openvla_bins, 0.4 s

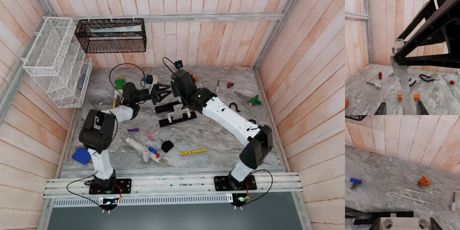R 39 -159 857, -12 -51 85, 96 -26 -3, 50. L -18 -123 898, 98 -22 0, 18 83 -53, 32. Camera 966, -1 -49 -87

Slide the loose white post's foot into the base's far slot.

127 139 142 116 134 122 23 128 129 128 128 129 129 84
